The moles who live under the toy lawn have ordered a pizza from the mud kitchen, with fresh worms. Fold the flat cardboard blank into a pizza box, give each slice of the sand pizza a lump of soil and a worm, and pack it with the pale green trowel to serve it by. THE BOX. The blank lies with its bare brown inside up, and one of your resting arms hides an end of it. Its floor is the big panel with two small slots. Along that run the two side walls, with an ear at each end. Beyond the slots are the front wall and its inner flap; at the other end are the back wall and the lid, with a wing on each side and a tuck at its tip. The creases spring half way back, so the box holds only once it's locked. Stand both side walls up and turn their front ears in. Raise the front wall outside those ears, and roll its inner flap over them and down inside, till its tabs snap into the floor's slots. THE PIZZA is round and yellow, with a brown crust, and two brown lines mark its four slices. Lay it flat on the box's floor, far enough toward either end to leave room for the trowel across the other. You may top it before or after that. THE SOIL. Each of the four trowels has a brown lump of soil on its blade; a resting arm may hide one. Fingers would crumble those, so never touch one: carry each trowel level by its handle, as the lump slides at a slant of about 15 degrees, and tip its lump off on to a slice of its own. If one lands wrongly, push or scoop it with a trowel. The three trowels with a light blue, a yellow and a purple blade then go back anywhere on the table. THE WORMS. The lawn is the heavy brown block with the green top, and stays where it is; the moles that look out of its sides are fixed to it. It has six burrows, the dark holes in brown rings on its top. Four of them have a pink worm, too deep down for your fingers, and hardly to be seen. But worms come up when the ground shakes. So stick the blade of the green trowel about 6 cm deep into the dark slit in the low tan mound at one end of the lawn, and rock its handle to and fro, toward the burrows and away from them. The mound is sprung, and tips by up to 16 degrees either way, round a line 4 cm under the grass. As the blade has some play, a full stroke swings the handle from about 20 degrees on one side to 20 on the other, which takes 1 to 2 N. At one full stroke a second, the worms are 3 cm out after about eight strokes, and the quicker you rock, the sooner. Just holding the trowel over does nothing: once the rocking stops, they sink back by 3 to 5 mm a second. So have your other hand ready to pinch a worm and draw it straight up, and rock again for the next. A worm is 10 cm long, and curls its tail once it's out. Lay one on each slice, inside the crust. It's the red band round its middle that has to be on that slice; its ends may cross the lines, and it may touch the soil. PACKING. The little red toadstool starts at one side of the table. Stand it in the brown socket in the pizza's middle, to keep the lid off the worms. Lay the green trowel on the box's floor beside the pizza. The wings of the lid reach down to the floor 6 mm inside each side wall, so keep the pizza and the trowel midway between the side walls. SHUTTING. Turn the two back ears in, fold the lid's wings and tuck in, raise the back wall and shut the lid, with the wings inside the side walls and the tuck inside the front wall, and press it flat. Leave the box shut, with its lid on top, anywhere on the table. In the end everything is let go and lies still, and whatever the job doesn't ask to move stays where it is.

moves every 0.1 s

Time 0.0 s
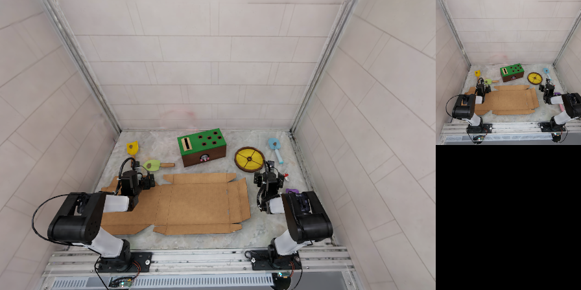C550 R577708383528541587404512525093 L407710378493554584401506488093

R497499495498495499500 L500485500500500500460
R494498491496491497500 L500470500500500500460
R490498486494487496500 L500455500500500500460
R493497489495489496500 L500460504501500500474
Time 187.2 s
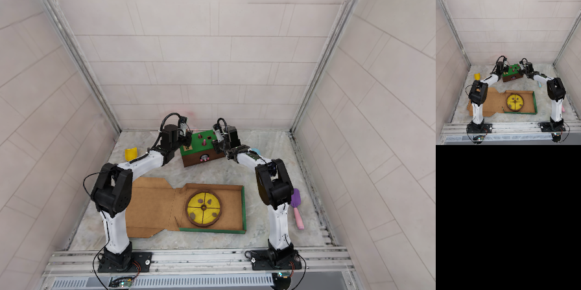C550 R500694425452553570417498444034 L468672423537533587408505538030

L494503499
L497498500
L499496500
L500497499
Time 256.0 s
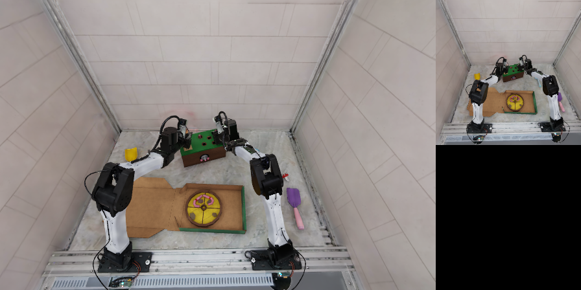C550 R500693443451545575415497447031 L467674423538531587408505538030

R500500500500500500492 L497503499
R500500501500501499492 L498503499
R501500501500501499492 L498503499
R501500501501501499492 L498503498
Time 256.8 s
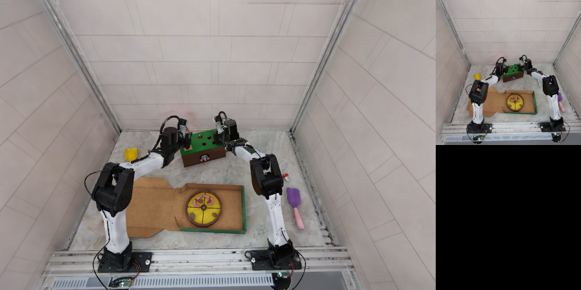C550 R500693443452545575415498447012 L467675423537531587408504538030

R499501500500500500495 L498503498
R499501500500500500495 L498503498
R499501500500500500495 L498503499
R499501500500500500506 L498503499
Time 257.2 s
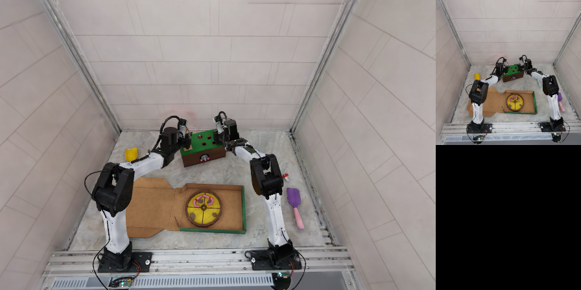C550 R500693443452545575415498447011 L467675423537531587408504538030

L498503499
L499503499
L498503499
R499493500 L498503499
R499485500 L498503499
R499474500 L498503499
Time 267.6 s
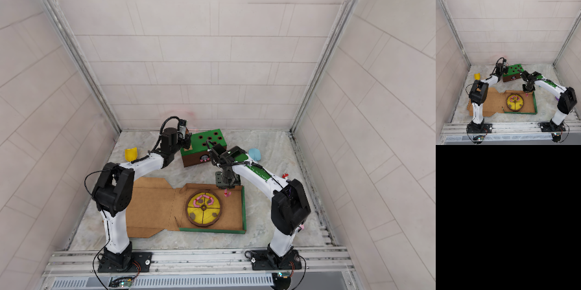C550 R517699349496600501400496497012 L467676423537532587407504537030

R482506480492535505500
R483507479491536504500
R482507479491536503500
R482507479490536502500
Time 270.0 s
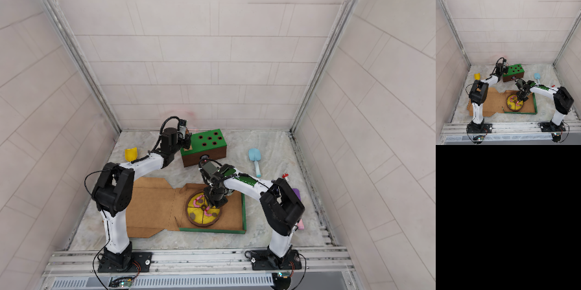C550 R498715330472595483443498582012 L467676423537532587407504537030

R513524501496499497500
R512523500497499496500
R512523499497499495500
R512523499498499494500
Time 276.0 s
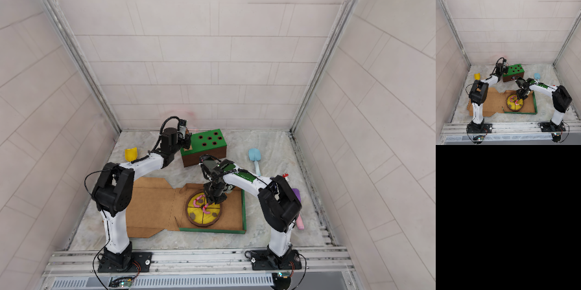C550 R497714332471593478447503585012 L467676423537532587407504537030

R509507488473511491500
R509505488473511492500
R507502487474511493500
R506502487478509495500
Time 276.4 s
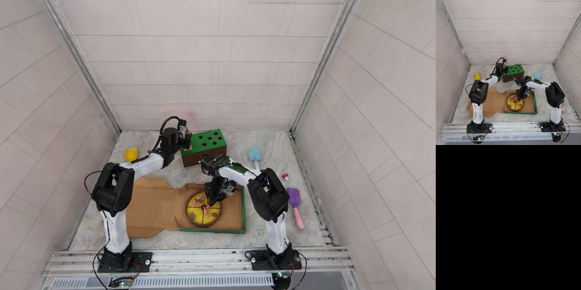C550 R498716331475589463456524587012 L467676423537532587407504537030

R505503487482507496500
R505504488487505497500
R503505490490504498500
R504504492492503498500
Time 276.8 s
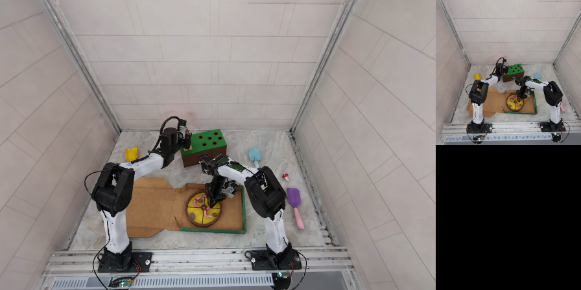C550 R498717330475587458459530586012 L467676423537532587407504537030

R504504492492502498500
R504504492492502498500
R504504493492502498500
R504504493492502498500
R505503493493502498500
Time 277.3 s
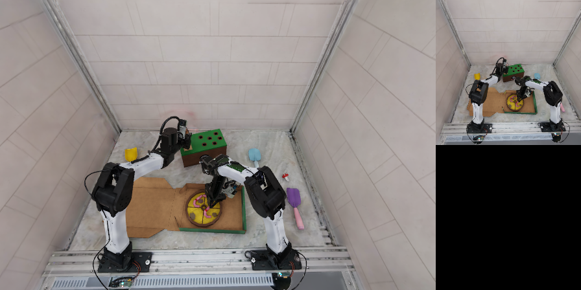C550 R498717329475587457459531586012 L467676423537532587407504537030

R505503493493502498500
R505503493493502498500
R504503493493502498500
R504503493493502498500
R505503493493502498500
R505503493493502498500
R505503493493502498500
R507501489490502497500
R509499485486503496500
R509499486488503496500
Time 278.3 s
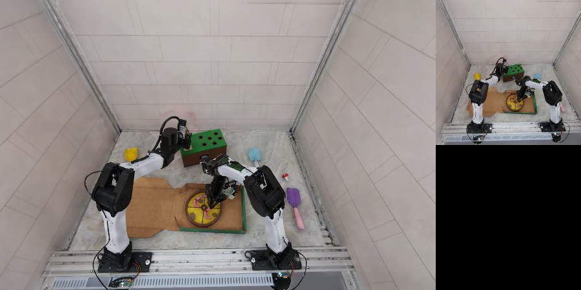C550 R499717328475585454461535585012 L467676423537532587407504537030

R507498489490502496500
R504499495497501498500
R501501499501500500500
hold
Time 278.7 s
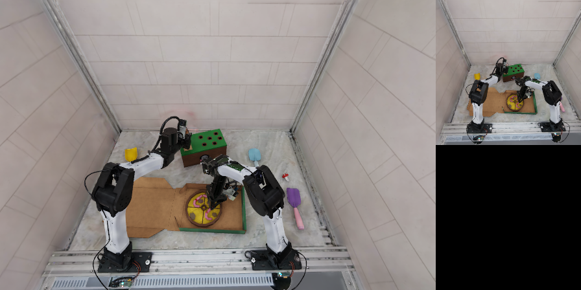C550 R499717327475584452462537584012 L467676423537532587407504537030

hold
R502501501
R502501501
hold
hold
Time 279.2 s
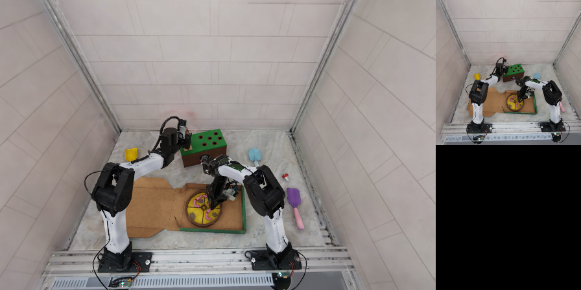C550 R499717327475584452462537585012 L467676423537532587407504537030

hold
hold
hold
hold
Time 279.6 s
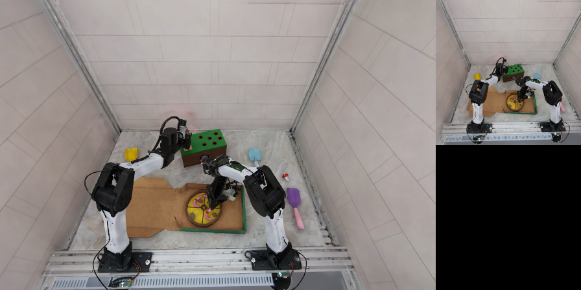C550 R499717327474584452462537585012 L467676423537532587407504537030

hold
R501501500500500499523
R501501500500500499523
R500499499499500500514
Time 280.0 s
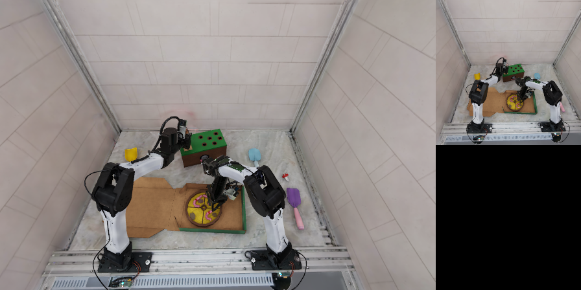C550 R500718328475585454462535586033 L467676423537532587407504537030

R500497497
R500496496
R500496495497500500500
R500496495497500500500
R500495495497500500500
R500489495496500500500
R500483495496500500500
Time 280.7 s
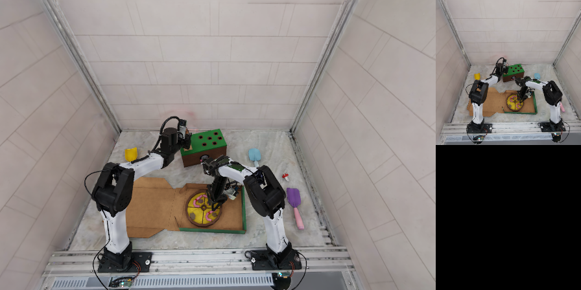C550 R500719328476586455462534586033 L467676423537532587407504537030

R500468495496500500500
R499455495497500500500
R499445501500498503500
R501441504502496506500
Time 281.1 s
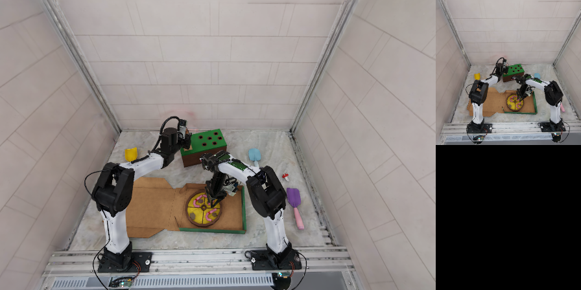C550 R498710331474586457461531586033 L467676423537532587407504537030

R503442513507490511500
R504446520511485515500
R505452527516482518500
R503456530519479519500
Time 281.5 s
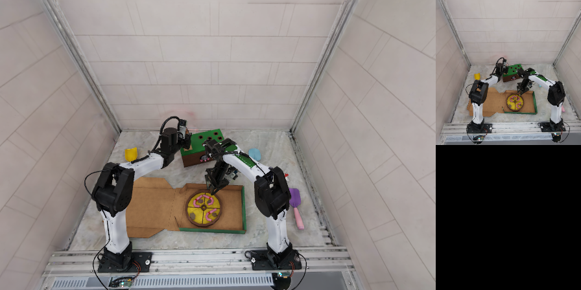C550 R498698341467588466448513585033 L467676423537532587407504537030

R501459531522477519500
R499461533524476519500
R498464534526476518500
R497467536527476518500
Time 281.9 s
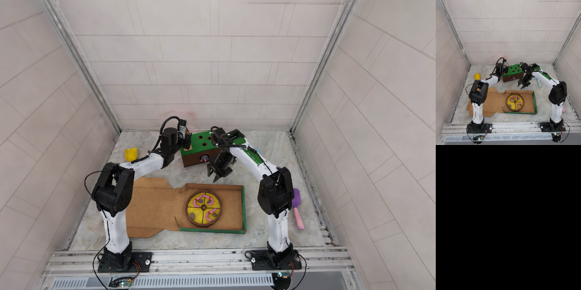C550 R499691354458588479433485573033 L467676423537532587407504537030

R495469539530476517500
R493469541531475517500
R491471542532475516500
R490472544534476515500
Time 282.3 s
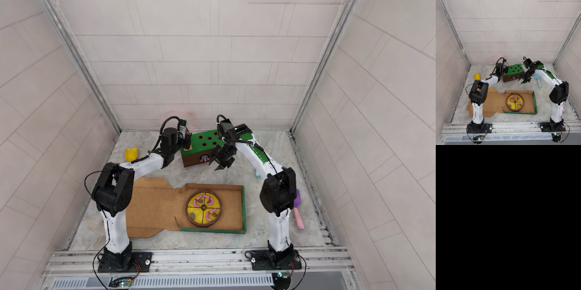C550 R500685368450587495424459550033 L467676423537532587407504537030

R490477545534476513500
R490480545535476512500
R489481547536476511500
R488482549537477510500
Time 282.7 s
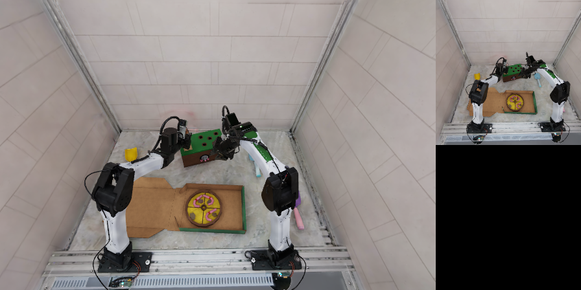C550 R499681383443582511421442520033 L467676423537532587407504537030

R488485549538478508500
R488488549538478506500
R489491548538479504500
R489494548539479503500
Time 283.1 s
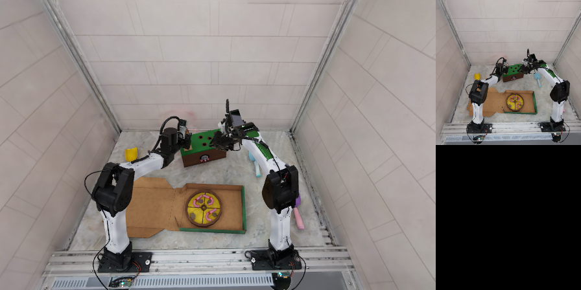C550 R498679398438573528422439486033 L467676423537532587407504537030

R490496548539480502500
R490496548540480501500
R489495549541481499500
R489495549542482498500
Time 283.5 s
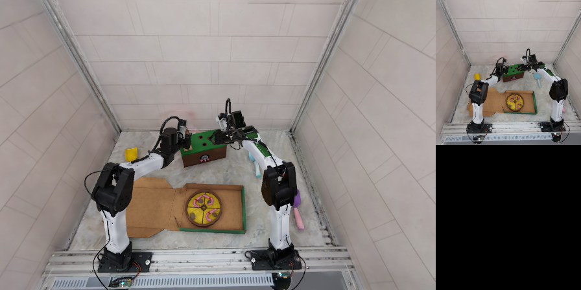C550 R497679413434563541425451456033 L467676423537532587407504537030

R489498548543483497500
R491500548543484496500
R492504547543486495500
R492505547543487494500
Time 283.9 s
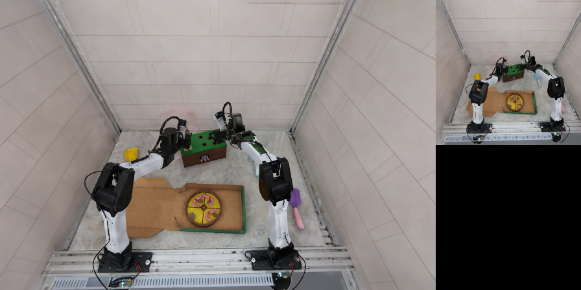C550 R495682427432551553429474434033 L467676423537532587407504537030

R493509536535489495500
R493513526527492497500
R495505515519494499500
R495497510514495500500
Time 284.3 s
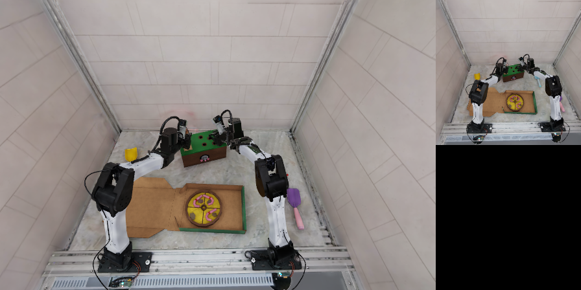C550 R494688433431543559432491427033 L467676423537532587407504537030

R495490508511496501500
R496490506508496501500
R496493505506497501500
R497495504505497501500
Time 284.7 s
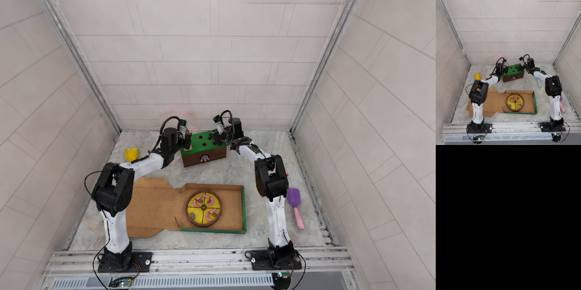C550 R494686434431540560433495426033 L467676423537532587407504537030

R497495504505497501500
R497496504504497501500
R497496504504497501500
R497496504504497501500
R497496504504497501500
R497496504504497501500
R497496504504497501500
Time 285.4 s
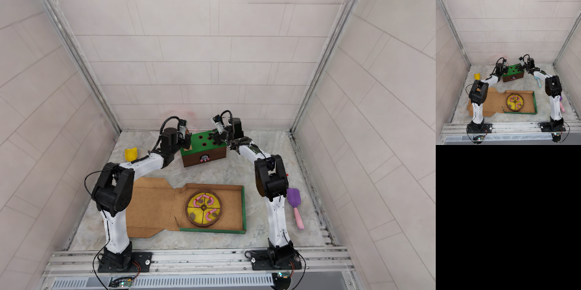C550 R494686434431540560433496426033 L467676423537532587407504537030

R497496503504497501500
R496495502503497501500
R496493501502498501500
R497492501502498501500
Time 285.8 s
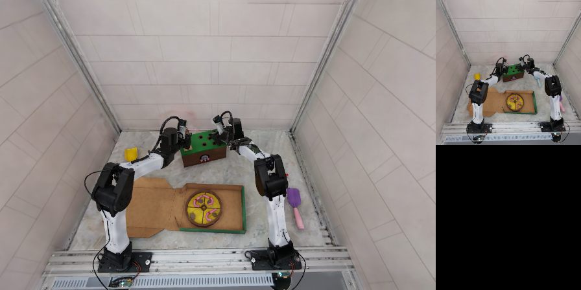C550 R494687435430539560434497425033 L467676423537532587407504537030

R497492501
R497493501 L526500494507511515500
R497494501 L552500488514522531500
R497494501 L547500489513520529500
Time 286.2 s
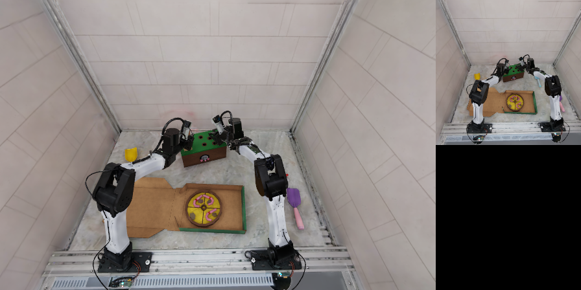C550 R494686435430539560434497425033 L473675421540532586411488545030

R497495501 L535500494509515520500
R497495501 L491505506497498495500
R497495500 L459509512487486474500
R497494500 L439510514482477458500
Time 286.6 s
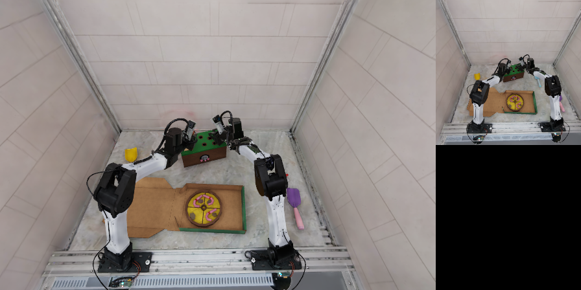C550 R493686435430539560434497425033 L472674421540532586411491545030

R498495500 L424509513480471450500
R498495500 L447501508487478461500
R498495500 L472493504494486475500
R498495500 L509492501504501502500
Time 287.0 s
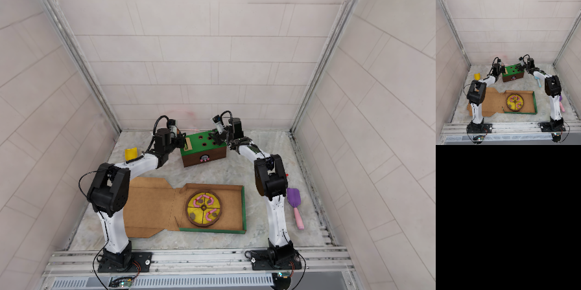C550 R493686435430539560434497425033 L458677423535533588407527527030

R498495500 L536492497511513524500
R498496500 L559492492519523540500
R499497500 L575494489523530549500
L555501493517522538500
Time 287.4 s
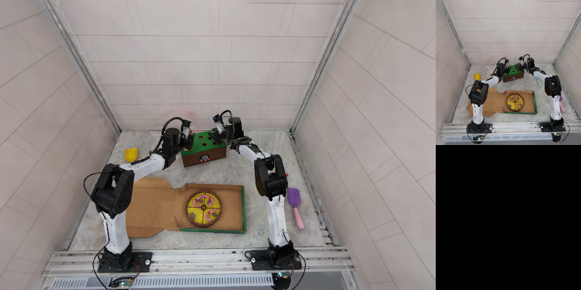C550 R493685435429538559435497424033 L474672420542530586412491546030

L529510499510513525500
L485514507496496498500
L457513513486485476500
L437513514481476460500
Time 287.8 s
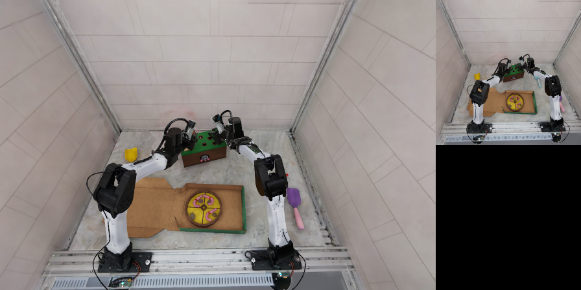C550 R493685435429538559435497424033 L472674421540531586411491545030

L422512514479471451500
L446504508486478462500
L472496504493487475500
L510494500503502502500
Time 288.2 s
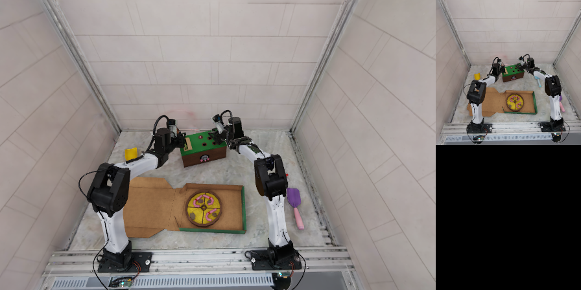C550 R493685435429538559435497424033 L458677423535532588407526527030

L537494496511514524500
L560494492518523540500
L576495489522529549500
L556501493517522538500
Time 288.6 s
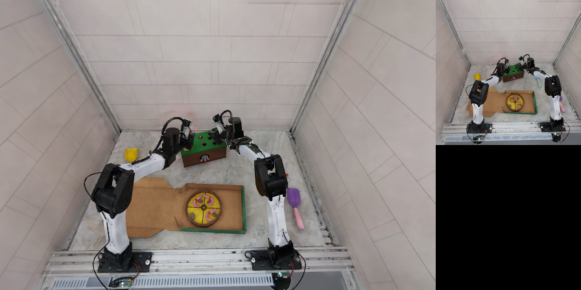C550 R493685435429538559435497424033 L475672420542530586412491546030

L528511498509513525500
L484515507496496498500
L455514513486484476500
L435515515481476460500
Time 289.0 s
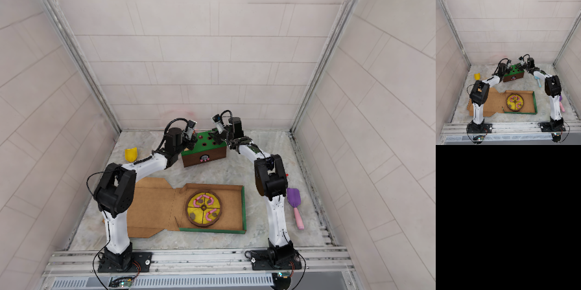C550 R493685435429538559435497424033 L472674421540531586411491545030

L422512514479471451500
L446503507486478461500
L472494503494487475500
L510492500504502502500
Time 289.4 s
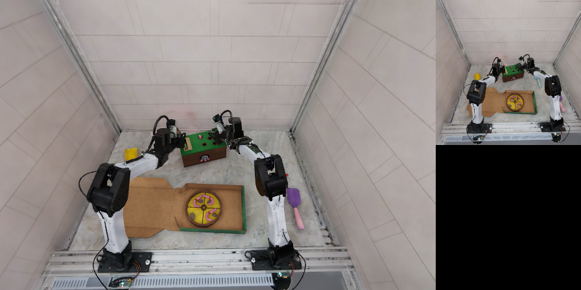C550 R493685435429538559435497424033 L457678423534533588407527526030

L537492497511514524500
L560492492519523540500
L576494489523529549500
L555502493517522538500
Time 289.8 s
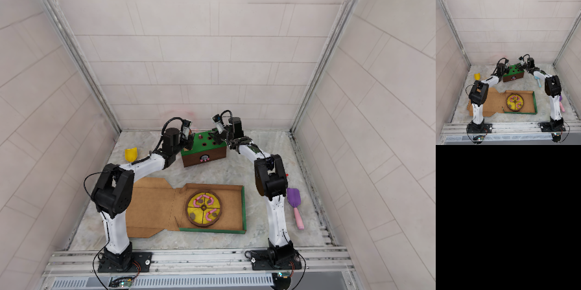C550 R493685435429538559435497424033 L475672420542530586412491546030

L529510499509513525500
L484513507496497498500
L456512513487485476500
L437512514481476459500
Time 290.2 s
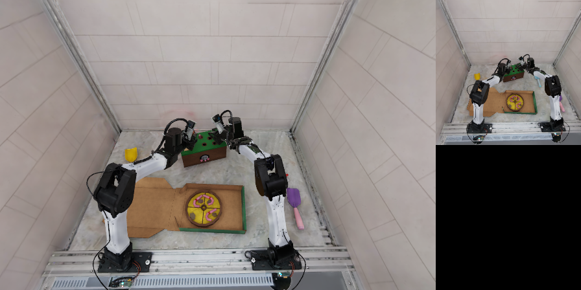C550 R493685435429538559435497424033 L472674421540531586411491545030

L423511513479471451500
L447501508486478461500
L470494504494486475500
L501493503504499503500
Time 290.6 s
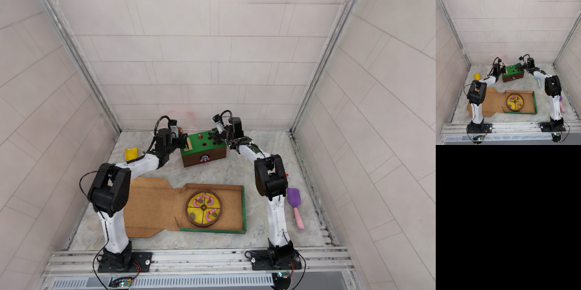C550 R493685435429538559435497424033 L460678423537532587408527529030

L528492499512511524500
L553492494519521540500
L572493490523528549500
L556500493517522538500
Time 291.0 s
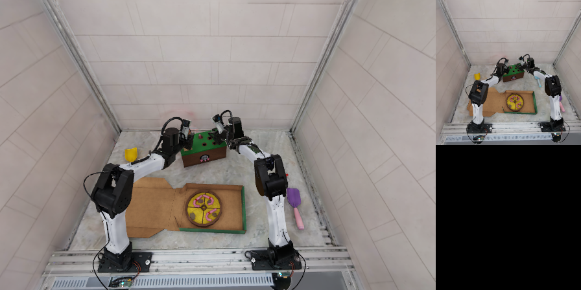C550 R493685435429538559435497424033 L473673420541531586411491545030

L531510498509513525500
L493510504497499497500
L463509511488486475500
R487500496 L441509514483477459500
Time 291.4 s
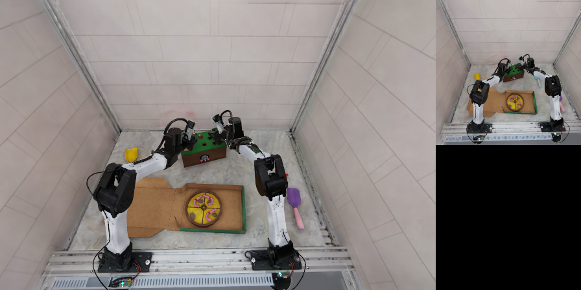C550 R493685435429538559435497424033 L472675421540532586411491544030

R473500492 L425509513480472450500
R467502492 L448499507487479462500
R459504490 L474489503494487475500
R468512497 L511486500506503507500
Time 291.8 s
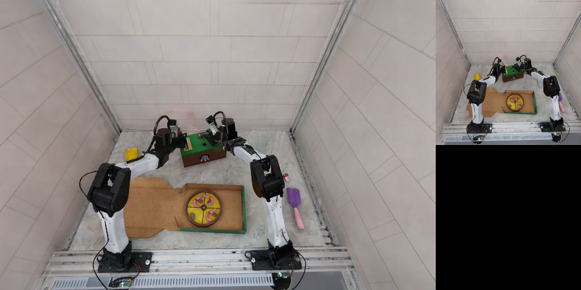C550 R483685432428538558437498423033 L459677423536532588408526528030

R480520505 L545486495515517532500
R490526512500504501500 L536490497513514528500
R492527513500504501500 L519497501507507515500
R496516510501503501500 L498507504501501505500
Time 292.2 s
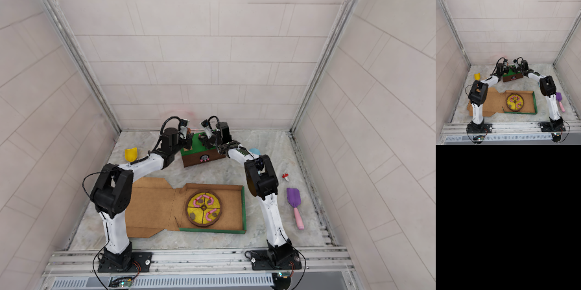C550 R479693433429539558436498423033 L469673421540530586409505541030

R498504507501503502500 L490509507
R499503503 L493509506
R499503503 L497509504
R499503502 L499509503
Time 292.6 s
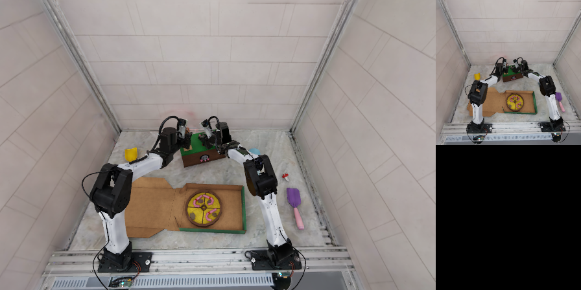C550 R479693434429538559435498424033 L468673421539530587408505540030

R499503502 L499509504
R499503502 L499509503
R499503502 L498509504
R499503502 L499509504
R499503502 L499509503
R499503501 L499509503
